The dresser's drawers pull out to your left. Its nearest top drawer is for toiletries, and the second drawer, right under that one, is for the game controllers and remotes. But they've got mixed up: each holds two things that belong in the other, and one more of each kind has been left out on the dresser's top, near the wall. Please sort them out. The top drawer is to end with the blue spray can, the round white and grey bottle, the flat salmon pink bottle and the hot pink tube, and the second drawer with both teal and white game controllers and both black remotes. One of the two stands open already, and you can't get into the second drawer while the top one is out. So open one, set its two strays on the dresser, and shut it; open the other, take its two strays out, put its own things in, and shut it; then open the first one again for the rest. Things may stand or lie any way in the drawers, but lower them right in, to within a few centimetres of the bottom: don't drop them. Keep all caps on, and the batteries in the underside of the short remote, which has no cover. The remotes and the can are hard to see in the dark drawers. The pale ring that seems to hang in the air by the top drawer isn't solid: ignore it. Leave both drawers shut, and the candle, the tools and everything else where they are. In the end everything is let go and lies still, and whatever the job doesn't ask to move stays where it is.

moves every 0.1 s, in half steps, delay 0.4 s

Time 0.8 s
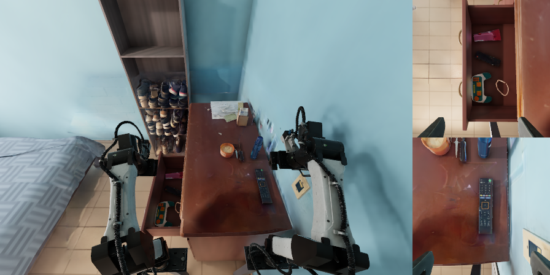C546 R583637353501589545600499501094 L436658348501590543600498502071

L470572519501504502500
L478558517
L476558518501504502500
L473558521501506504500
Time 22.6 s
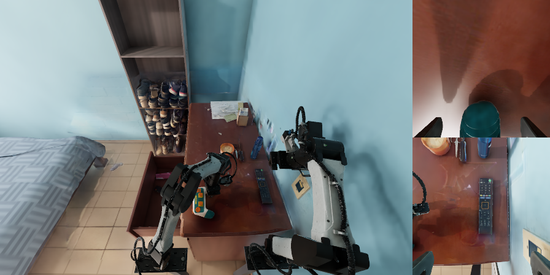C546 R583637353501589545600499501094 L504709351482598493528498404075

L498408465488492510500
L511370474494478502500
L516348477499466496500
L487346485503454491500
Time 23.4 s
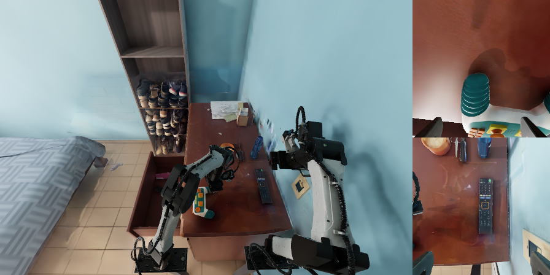C546 R583637353501589545600499501094 L506691350483598489539497408075

L446442514513458486500
L449452524518456484500
L443460532522452481500
L435468542526446482500
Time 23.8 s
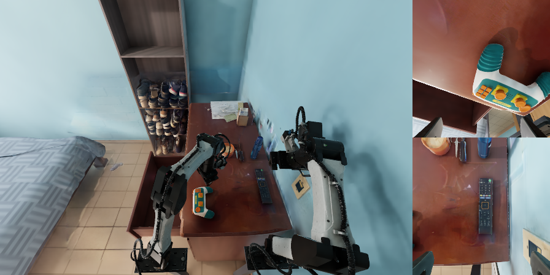C546 R583637353501589545600499501094 L495680354490599491558499419075

L437478541526444482500
L440486538527444484500
L444492535527444484500
L444494537529442485500
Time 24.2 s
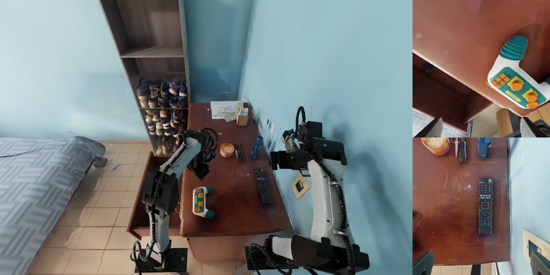C546 R583637353501589545600499501094 L485678357495600494574500432075

L449496538530442487500
L449498540530442487500
L449500540530440489500
L447502541533440490500
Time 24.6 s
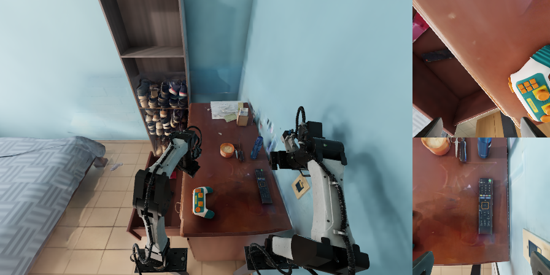C546 R583637353501589545600499501094 L473682360498600499589501454075

L447502541534440494500
L446502543535440498500
L447502545535438498500
L445504546535438500500
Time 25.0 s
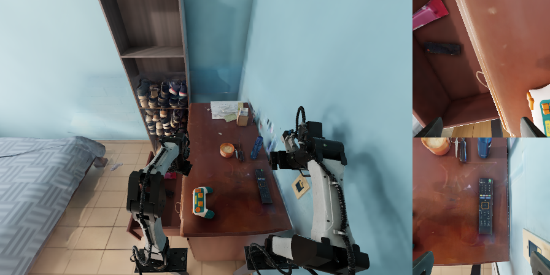C546 R583637353501589545600499501094 L464688362499600504598501479075

L443506546536436502500
L443508546538436501500
L443510548538436503500
L443514548537436504500
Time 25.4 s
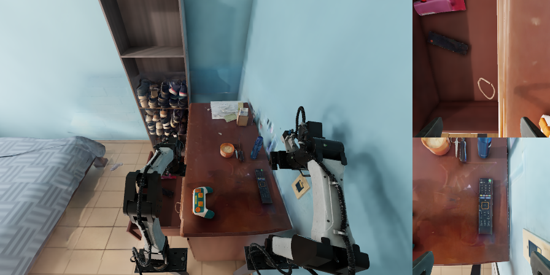C546 R583637353501589545600499501094 L458695363498600510600501505075

L444518550537436506500
L444528550535436506500
L443544546531436507500
L442556544529434506500
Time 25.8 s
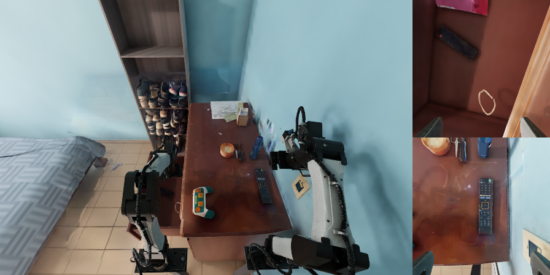C546 R583637353501589545600499501094 L451703365493598517595501532075

L443560542529434508500
L444560544529436508500
L454534541528450509500
L456536540528452509500
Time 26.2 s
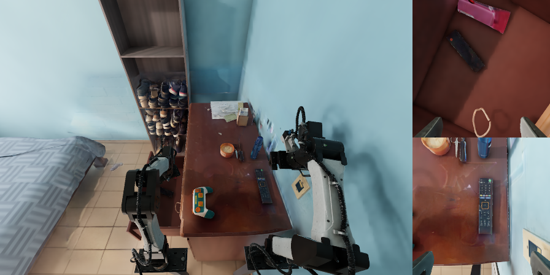C546 R583637353501589545600499501094 L445712367486596522583500556075

L455544538528450510500
L458544533524454510500
L461556524519454509500
L461556524519456509500
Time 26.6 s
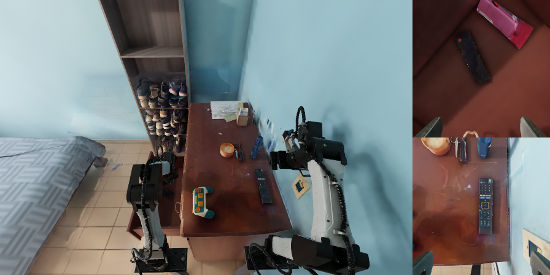C546 R583637353501589545600499501094 L441722370478595523568498573075

L462558526520456511500
L468538526517464509500
L471524527515472508500
L474512533515478508500
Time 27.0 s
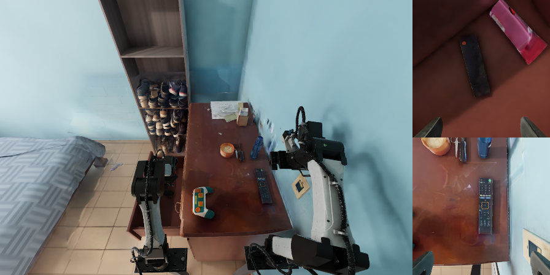C546 R583637353501589545600499501094 L438734371472593522554497584075

L476514532513482509500
L476516526511484507500
L478512523509486508500
L478506525511488507500
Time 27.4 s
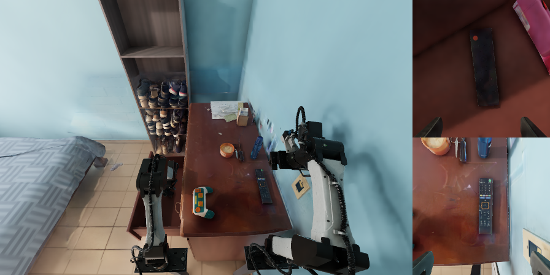C546 R583637353501589545600499501094 L437744369468593517545499590075

L479502527511488507500
L479500527511488507500
L478502525508488506500
L478502525508488506500
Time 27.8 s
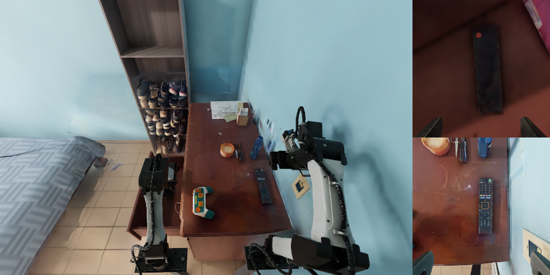C546 R583637353501589545600499501094 L437748368467593515543501590075

L478498523510490505500
L480494523511490507500
L480490523511490507500
L482490522511490507500
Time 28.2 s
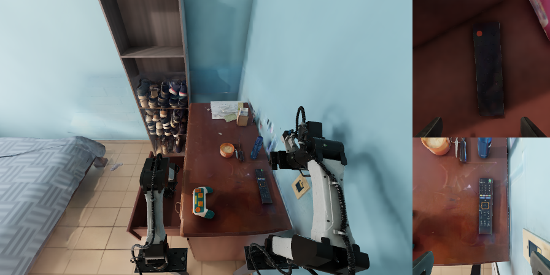C546 R583637353501589545600499501094 L436751368467594514542501591075

L481490520508490506500
L481490520508492506500
L483492520508492506500
L487492514506494505500
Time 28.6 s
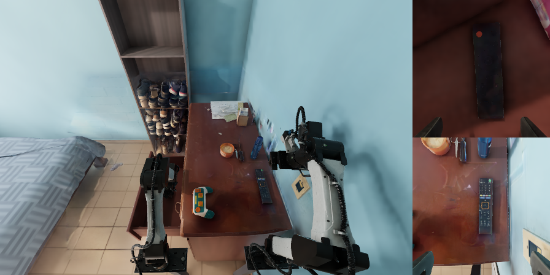C546 R583637353501589545600499501094 L436751368467593514541501591075

L494496508
hold
hold
hold
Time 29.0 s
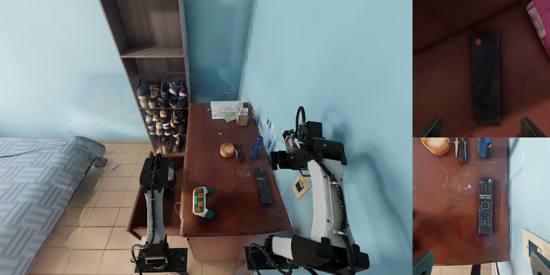C546 R583637353501589545600499501094 L434750370464592515538499592075

hold
L498508513506502500500
L496516528513502500500
L492540529511502501500
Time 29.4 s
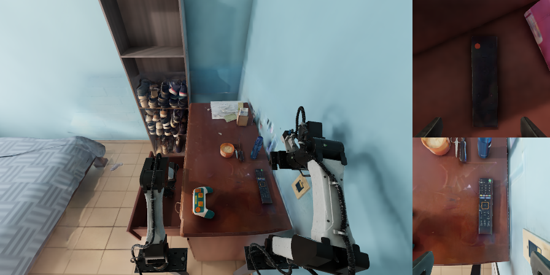C546 R583637353501589545600499501094 L434750371464592516537499593075

L490560528508502500500
L489572514502500499500
L492572502496500499500
L496546501
L499530502
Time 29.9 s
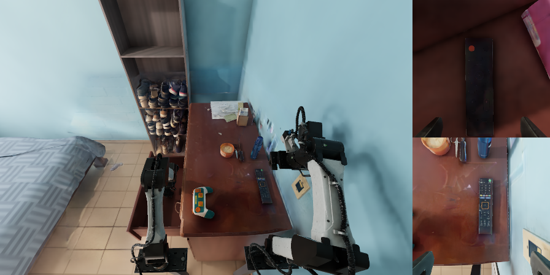C546 R583637353501589545600499501094 L433756374463591519537496593075

L498522501498502499500
L498516501498502499493
L498512499498502499493
L501504496498502499486
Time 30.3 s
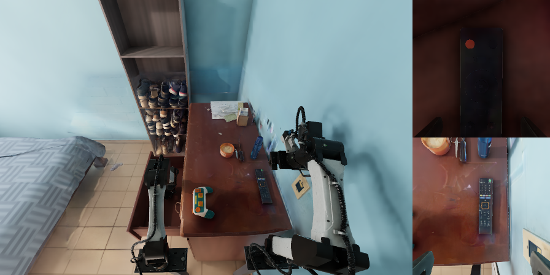C546 R583637353501589545600499501094 L432766373463592516536498593075

L501504498498502499486
L503504497498502499486
L503504495498504499486
L503502495498502499486
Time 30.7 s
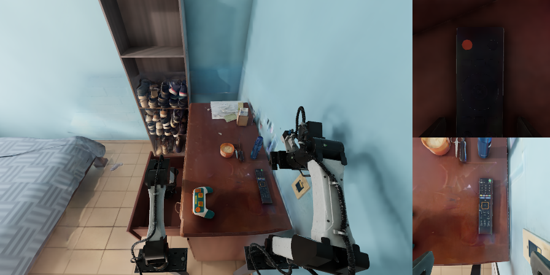C546 R583637353501589545600499501094 L431768373463592516535498594064

L502504493498502499486
L503502495498502499486
L502502493498502499486
L503502495498502499493
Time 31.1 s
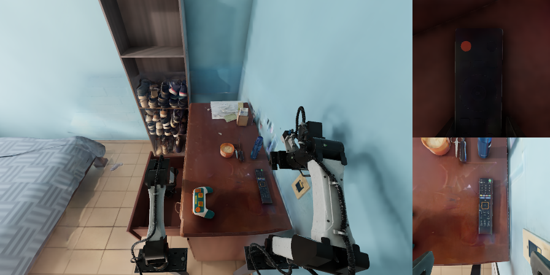C546 R583637353501589545600499501094 L431768374463592516535498594042

L503502495498502499493
L503490495498502499493
L503478495
L503456497
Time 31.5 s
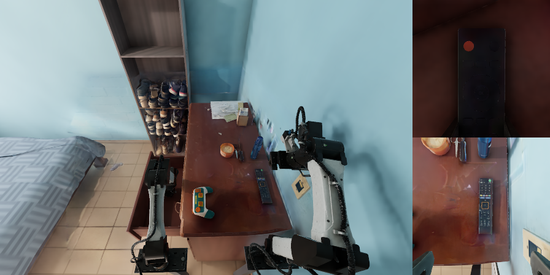C546 R583637353501589545600499501094 L431768374463592516535498594039

L503434497
L502434501
L501440516
L500452521508500500490
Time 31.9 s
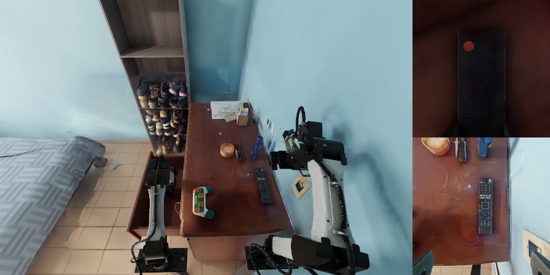C546 R583637353501589545600499501094 L431768373463592515536499593039

L500464515
L500466513
L501464516506500500490
L501466516506500500490
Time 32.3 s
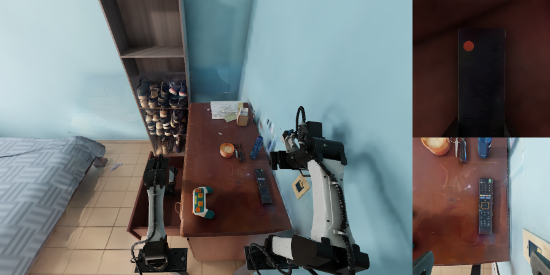C546 R583637353501589545600499501094 L431764372463592514536500593039

L500476515
L502490506
L501502496
L503504495
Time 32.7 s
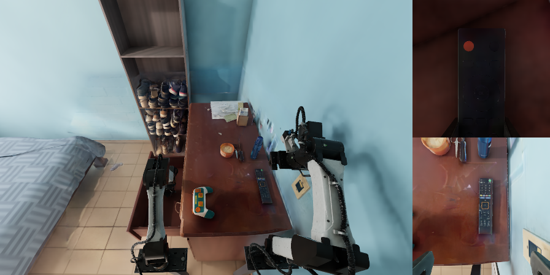C546 R583637353501589545600499501094 L431760373463592516536498593039

L501504498
L502504499
hold
hold
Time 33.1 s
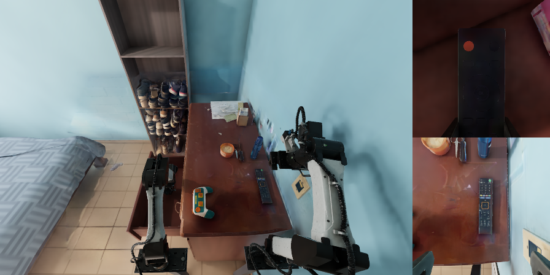C546 R583637353501589545600499501094 L431759373463592516536498593039

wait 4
L506488492493508498490
L513472486489516497490
L522430491486526496490
L528388504491534497490
L535360525497540497490
L544354535499548498490
L551368531497552497490
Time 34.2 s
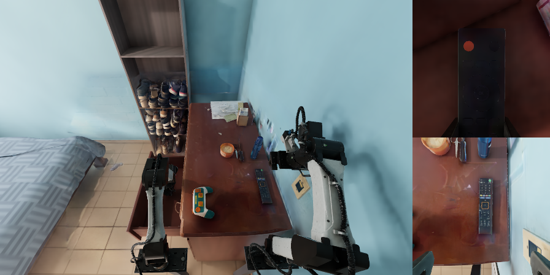C546 R583637353501589545600499501094 L432758370465593513540503591039

L555382523493556498490
L554390526493556498490
L555386538497558497490
L558386548501560498490
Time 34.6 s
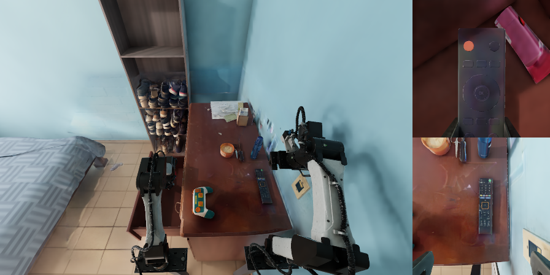C546 R583637353501589545600499501094 L436735377470593522557500582039

L560388549503560497490
L567396549503560497490
L573402549501560498490
L582406551501560498490
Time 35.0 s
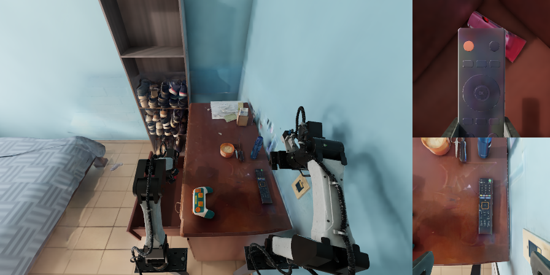C546 R583637353501589545600499501094 L444718381478594526578501562039

L586406552503558497490
L588420551503554495490
L585434548501548496490
L579454543499542498490
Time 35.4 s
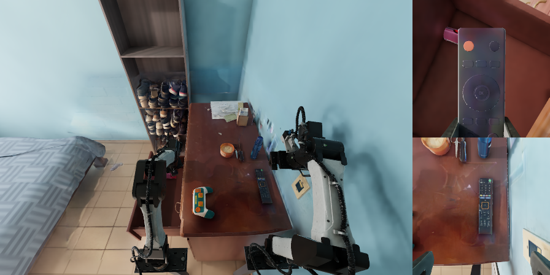C546 R583637353501589545600499501094 L453705388487594531592500539039

L579482543498538499490
L582504545496536499490
L584508552498534499490
L584516559503532497490
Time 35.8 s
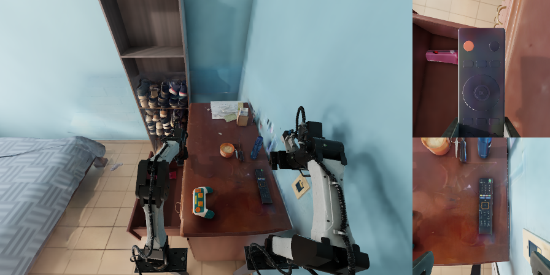C546 R583637353501589545600499501094 L463692396494593537598498520039

L583524561507530496490
L581534562507528496490
L572548568513524496490
L563550571519522494490
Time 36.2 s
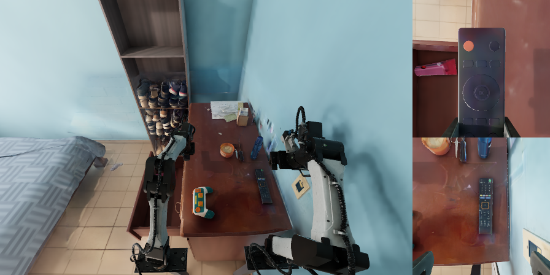C546 R583637353501589545600499501094 L474692404499593537600499505039

L547540559521518494490
L532536545517512495490
L521538527509508495490
L517546514503506497490
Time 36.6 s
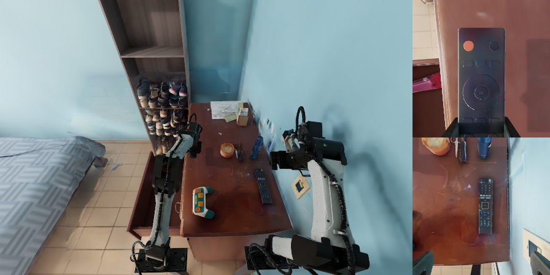C546 R583637353501589545600499501094 L483698410504593538600499494039

L515550508499504498490
L514550506
L515548508499504498490
L515544508
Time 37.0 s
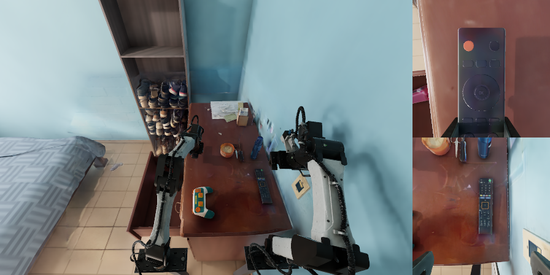C546 R583637353501589545600499501094 L484701413505591541600498492039

L515540510
L513540509501504498490
L514538511
L515530514
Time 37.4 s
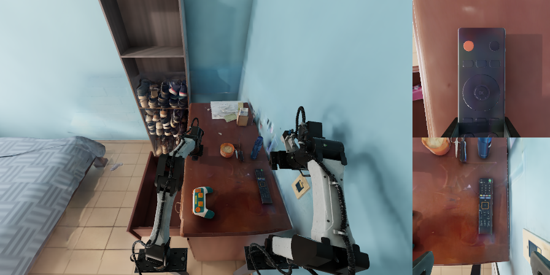C546 R583637353501589545600499501094 L484705411505592538600499492039

L515528514
L514528513
L515526514
L514526513
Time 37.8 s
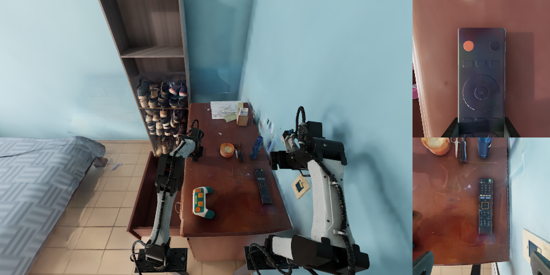C546 R583637353501589545600499501094 L484708410504593538600499492039

L515526514
L514522511
L512514507
L509504503
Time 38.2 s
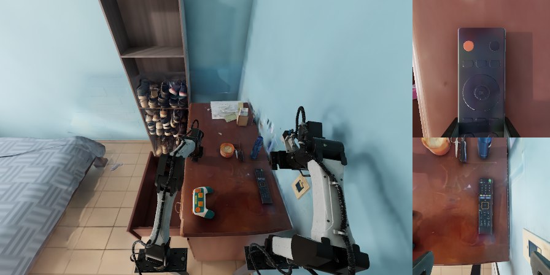C546 R583637353501589545600499501094 L484708410504592538600499492039

L507498502
hold
hold
hold
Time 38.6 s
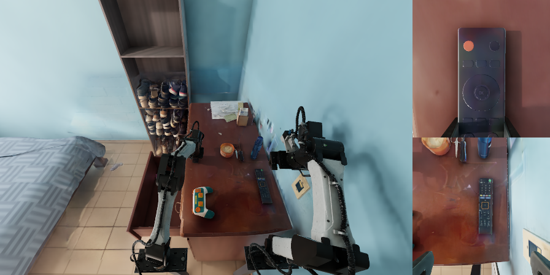C546 R583637353501589545600499501094 L485711412506592539600498490039

hold
L501506502
L502512506
L502512506502500499540
L501508504502498499540
L498508501500498500528
L498508499498498501505
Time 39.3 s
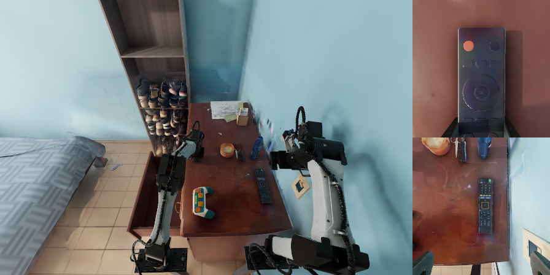C546 R583637353501589545600499501094 L486712412506592539599497490039

L497508497
L497508497
L497508497
L497508497
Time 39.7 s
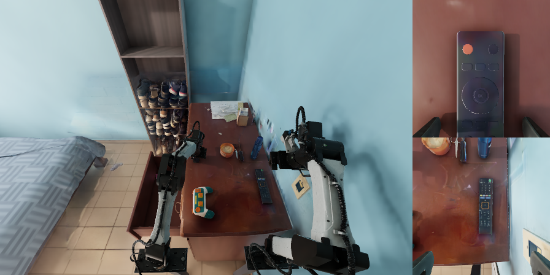C546 R583637353501589545600499501094 L486712413507591541599497490081

L494496479490498503500
L490486459482498503500
L489446449483504499500
L487404441485510492500
L460382420486510487493
L435362415493510483493
L436378440500506487486
L433404449502504487486
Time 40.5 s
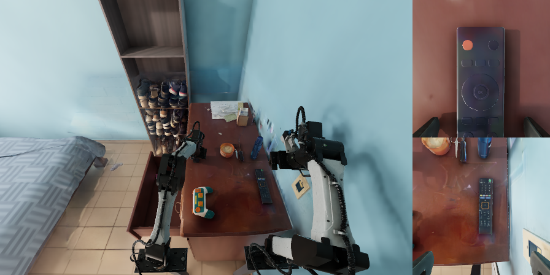C546 R583637353501589545600499501094 L486712409507594535599497489082

L442436446500506487486
L439452428494508487486
L456446448499506488486
L449438455502506487486
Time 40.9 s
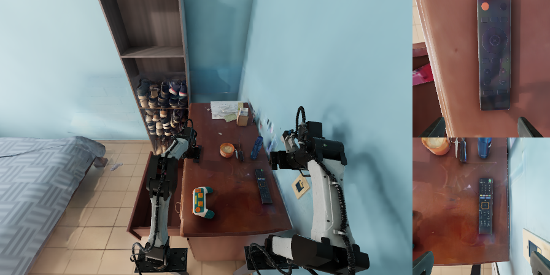C546 R583637353501589545600499501094 L476698400514594532599490488064

L447442449504506486486
L438450433499508484486
L451450448500506487486
L452452451502506487486
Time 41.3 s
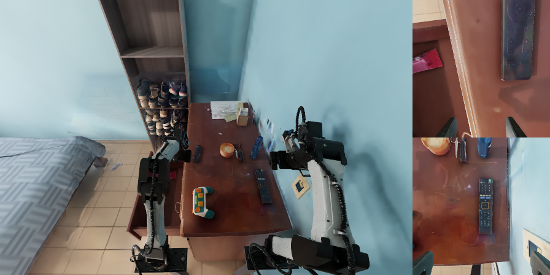C546 R583637353501589545600499501094 L469699392518595526598485487043

L454458445500508485486
L446464430499508482488
L455460447500506485491
L456462444500506485493
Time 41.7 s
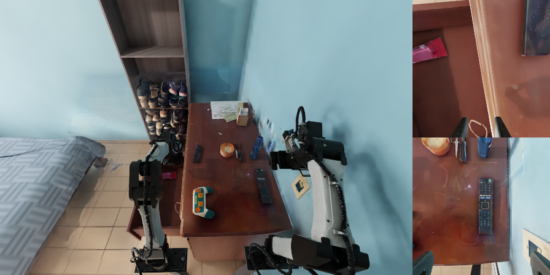C546 R583637353501589545600499501094 L459698385523594523597479488021

L458462442499508484500
L452468429496508480500
L460464441497506484500
L461468439497506482500
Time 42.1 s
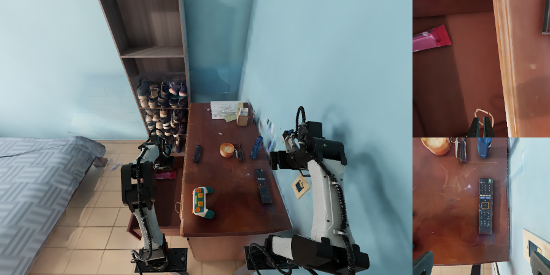C546 R583637353501589545600499501094 L450699378529594520596473489000

L464472435496508480500
L457478425493508477500
L466480435494506481500
L470488434492506479500
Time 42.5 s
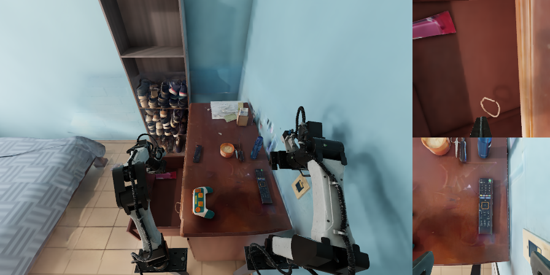C546 R583637353501589545600499501094 L440700371536592517593466489000

L471496431489508476500
L465504423486508473500
L471498438489504476500
L468492443492504479500
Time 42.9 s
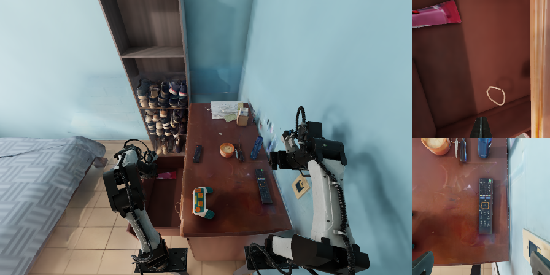C546 R583637353501589545600499501094 L431700364540590516592462490000

L466484448494506479500
L455490440493506477500
L468488447494502479500
L470488440492504479500
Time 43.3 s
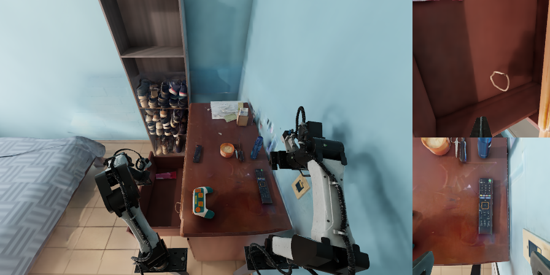C546 R583637353501589545600499501094 L424705355547588510588454492000

L472488440491506482500
L461494432488508481500
L472490440487506485500
L470492434487506483500
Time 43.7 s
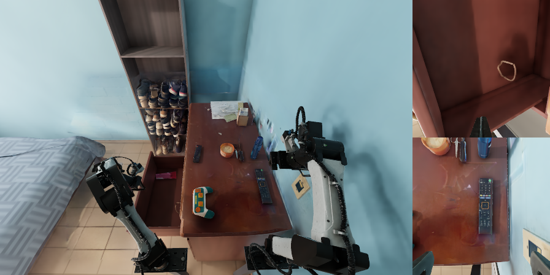C546 R583637353501589545600499501094 L416708348552585508585448494000

L469494432489506483500
L460500426488506481500
L472494433489504483500
L476498432489504483500
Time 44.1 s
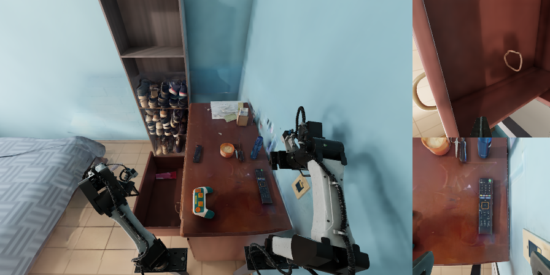C546 R583637353501589545600499501094 L408712342556583504583444494000

L480500433491504482500
L473510431491504482500
L482502441491502482500
L487510443492502486500
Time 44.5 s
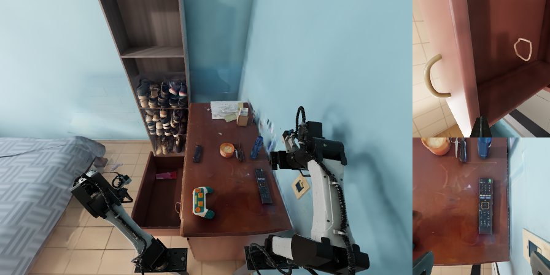C546 R583637353501589545600499501094 L400718334559581503581441496000

L494514450495504489500
L492522452495504491500
L489526455496502493500
L500520458495500491500
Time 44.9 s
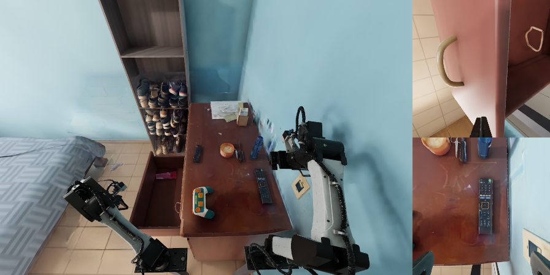C546 R583637353501589545600499501094 L395724328561579502579439498000

L510508464495500489500
L520500467494498485500
L527498465493498483500
L529496464492498481500
